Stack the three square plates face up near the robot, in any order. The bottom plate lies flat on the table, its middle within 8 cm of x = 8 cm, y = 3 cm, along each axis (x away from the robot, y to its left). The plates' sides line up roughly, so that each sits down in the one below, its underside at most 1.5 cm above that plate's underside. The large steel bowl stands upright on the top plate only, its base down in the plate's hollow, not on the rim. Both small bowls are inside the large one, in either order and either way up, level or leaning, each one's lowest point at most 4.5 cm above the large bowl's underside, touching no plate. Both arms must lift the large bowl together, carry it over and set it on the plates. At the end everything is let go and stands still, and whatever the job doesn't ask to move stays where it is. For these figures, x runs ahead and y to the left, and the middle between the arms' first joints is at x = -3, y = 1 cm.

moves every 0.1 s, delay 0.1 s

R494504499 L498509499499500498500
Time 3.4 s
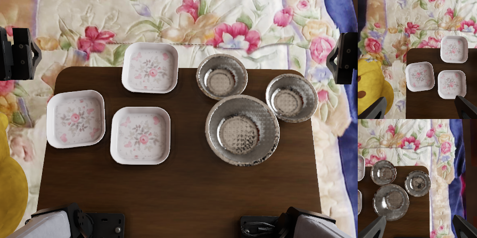C573 R570606305500589545600502497092 L433605308501588548600499499092

R488509498499500501500 L495518498497500496500
R479516496498500503491 L492530497496500493486
R472517495500500503491 L491533498497501490486
R469517494501502503495 L493535499498503489492
R478509497503503502500 L498520501502504491500
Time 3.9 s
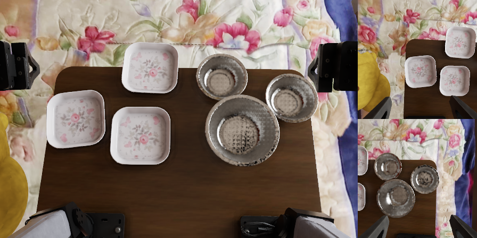C573 R561615303495592538600505501084 L429619306506592538600492504079

R479509499503504503493 L499520502502504491489
R477512500502504503493 L498524503502504490489
R469518497501503504495 L495533500499503488494
R475514498501503503500 L497528501499503489500
R476513499502505504492 L497529503499504489489
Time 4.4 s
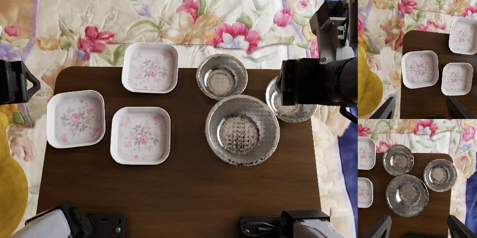C573 R549623300490593534600509502077 L425632304516593533598482505069

R475513499502505504492 L497531503499504488489
R469518497502504504500 L495538501498503487493
R475513499502504504500 L497531501499503489500
R476513500502505504493 L497530501499503488489
R474513501502505504493 L496531501499503488489
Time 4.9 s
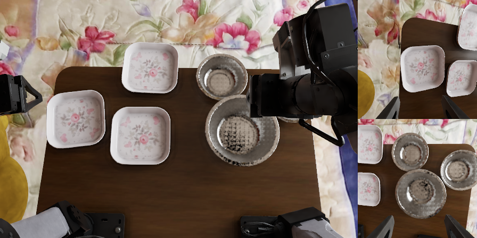C573 R539631298487594531599513501067 L422646303526593527596472506053

R468518499501503505495 L494537500498502486494
R474515500502504504500 L498532499498503488500
R474516501501504504492 L498530499498503488489
R471518502501504504492 L498530499499502487489
R466523500500503505500 L496537498497501486494
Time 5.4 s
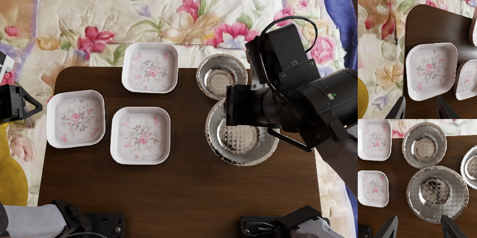C573 R527638296482594530598518502056 L417660303536591522592462507037

R473520502499504504500 L499531497497501487500
R472520502499505504493 L502521498499502489495
R469520503500504505493 L503513499501501490495
R464524499499503505495 L503512498500501490500
R472519500499503504500 L505510498500500490500
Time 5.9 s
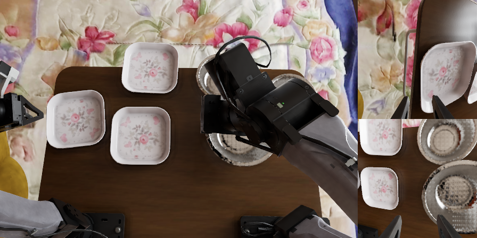C573 R515648294478594525598522502049 L414671302543589517589455509033

R471519502500504505492 L507505498500500492500
R468520501500503506493 L507499499501500493500
R463526498498502506500 L508497499501500493500
R470520499498502505500 L508497498500500493500
R475521501499503505492 L508497498500500493500
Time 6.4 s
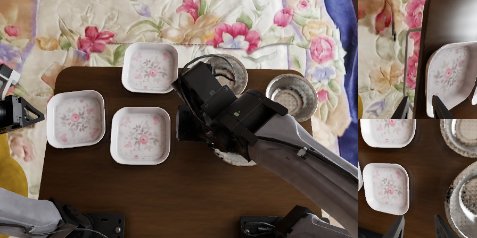C573 R503657292475594522597525501042 L414673302544588517589454509033

R480520501499503506492 L508497498500500493500
R482523499498502505500 L508497498500499494500
R483522499498501505500 L507497497499499495500
R483517500498500505500 L506497497499500496500
R486511499499500505500 L504498497
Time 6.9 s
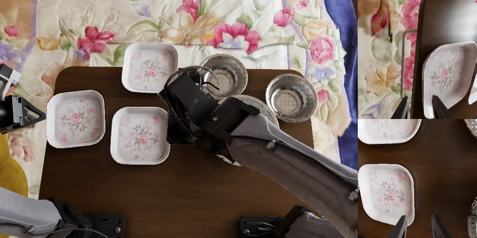C573 R499665292473594522596528498035 L415673302548586518586450508033

R489510499499500504500 L502499498
R492510498499500504500
R493511497498500503500
R494512497497499503500
R495512497497499503500
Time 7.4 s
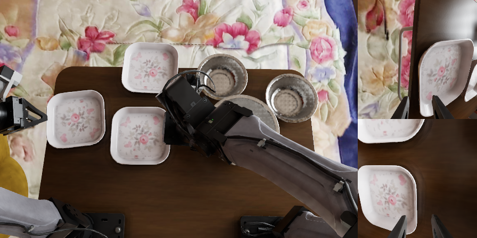C573 R497668293471593522595530498035 L416673301550585517585448509033

R495511497498499503500
R496508497 L498500501
R496505498
R496503499
R497504498
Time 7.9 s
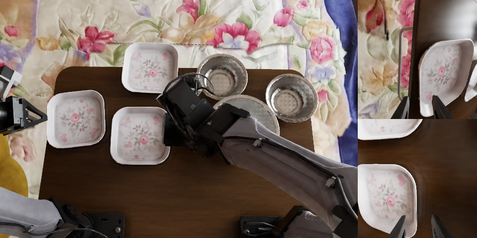C573 R496670292469593522595532499035 L416673301550585517585448509033

R498504497
R499504497
R499502498
hold
hold
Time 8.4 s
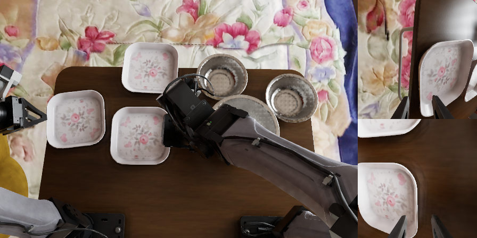C573 R496671292468593520594533499035 L416673301550585517585449509033

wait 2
R498503499 L501502498
R496506499499501499500 L503504497
R495509499 L504507497
R495510498 L506510497
R494508500 L508513498
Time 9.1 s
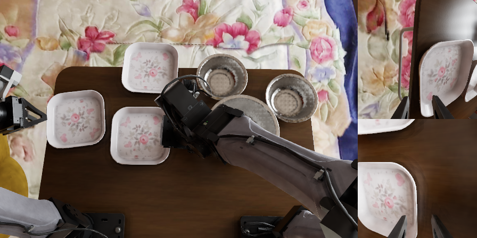C573 R495674291469593518595532498035 L416673301550585517585449509033

R495508501 L509514498
R495509501501501500492 L509513500500499501494
R495509500501501500492 L509513500499499500494
R495506500502500500490 L510511501499499500492
R496505501502500500494 L510509501499499500495
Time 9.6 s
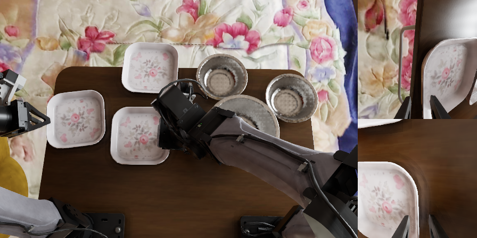C573 R493677291468593518594533498025 L417676301549585517586449509025

R497502502502500500493 L509508500499499500493
R498501501501501499495 L509506500499499500495
R499501500501501499493 L507505500500499500493
R499500500501501499495 L507505500500499500495
L507504499
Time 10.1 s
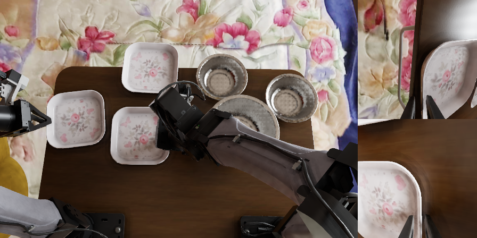C573 R492678291467593519594534498014 L418677301549586517586449509015

L507503499
L506502500
R501500502 L503499502
R501500503501500499485 L500498502501500500485
R501500503501500499485 L499497502501500500485
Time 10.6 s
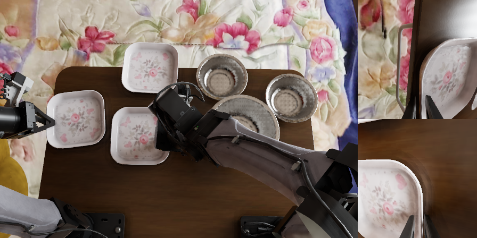C573 R492678291467593519594534498006 L420679300550585517585448510004

R502500502501500499494 L499497501
R504501500500500498494 L496499500
R504501500500500498494 L496499500
R504501500 L496499499
R503496500500500505494 L495494498500501497498
R503490500500500511494 L493489497501501491498
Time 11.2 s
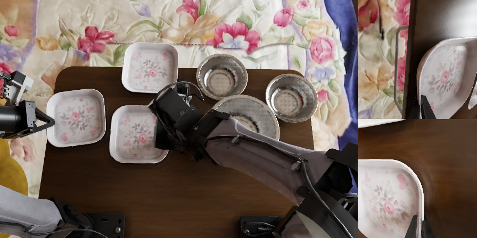C573 R491678291466592520594535498006 L421678301551584518584447510003

R501479498500499517494 L491479496501501491498
R500467498500499522495 L492472492500501491498
R497460497500498522496 L500468489498501490498
R495459495500497521500 L505464489498501490498
R491467494500495517500 L507472491498501491498
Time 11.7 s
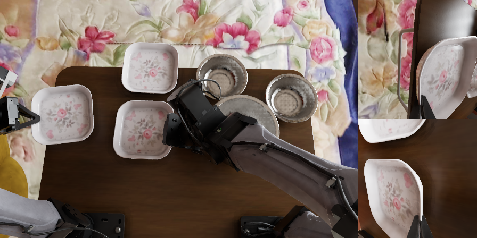C573 R494670293453585523587550495002 L414669301552583519584446508003

R489476493499495513500 L508480492499500492498
R491485492499495509498 L509487494500500493498
R492488493499496508498 L507490495500500494498
R493489494499496508498 L506490497501499495498
R493489494499496508498 L505490497501499495498
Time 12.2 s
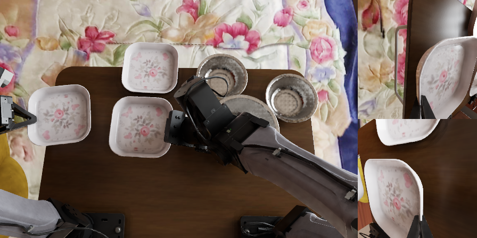C573 R493667292448582522584554496002 L415667299555582516582444509003

R494489496500496507498 L504491499501499496498
R494490498501497505498 L504493501501499496498
R495493500501498504498 L503496502
R497496501 L502498501
R498498502
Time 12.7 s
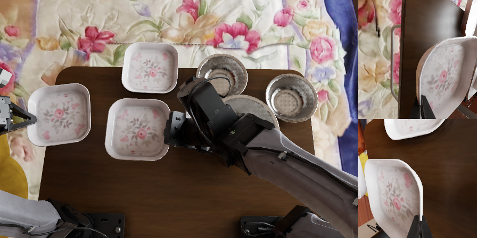C573 R492664291443580519581559497002 L417664299558580518580440509003

R498498502
R499499503
R499499502
hold
hold
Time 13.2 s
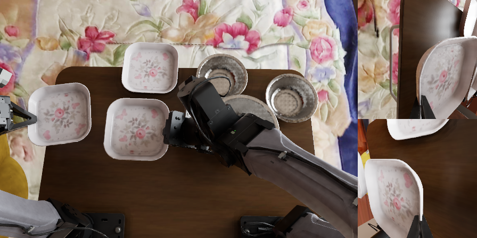C573 R491664291442579520580560498002 L417664299558579518579440509003

hold
hold
R503497493500500498498
R505494485
R513492473500501495498
R520495462498502492498
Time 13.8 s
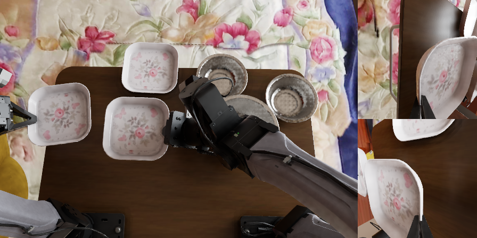C573 R491660289440577522579562501002 L417664299558579518579440509003

R526501458496503489498
R534509460495504488498
R540515462494505487498
R542518464494506486498
R543523468494506486498
